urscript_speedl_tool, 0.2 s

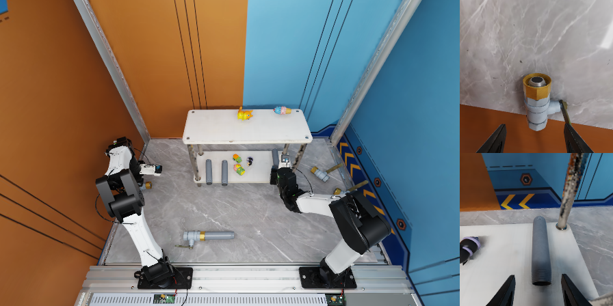R 225 765 554, 4 36 93, 100 0 -4, 50. L -441 810 523, -7 99 8, 14 8 -99, 61. Camera 893, -1 76 65, 100 1 0

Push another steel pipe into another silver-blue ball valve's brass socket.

speedl(in_tool([-0.010, 0.001, 0.023, -0.10, 0.00, 0.05]), a=5) # right
rq_move(123) # right
speedl(in_tool([-0.003, -0.003, 0.022, 0.03, 0.01, -0.02]), a=5) # left
rq_move(90) # left
